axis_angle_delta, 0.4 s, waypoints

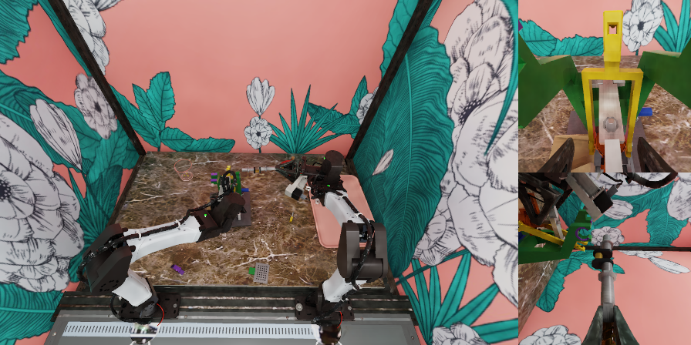R 387 -136 306, 18 98 1, -1 0 100, 10. L 356 56 181, 90 5 -43, 4 -100 -3, 61. Camera -122 -60 910, 63 -1 -78, 1 -100 2

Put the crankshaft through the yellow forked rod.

right position: 0.0 0.0 0.0; gripper: 0.0
left position: 2.7 -0.4 -0.3; rotation: -0.21 -0.41 -0.89 4.1; gripper: 6.2
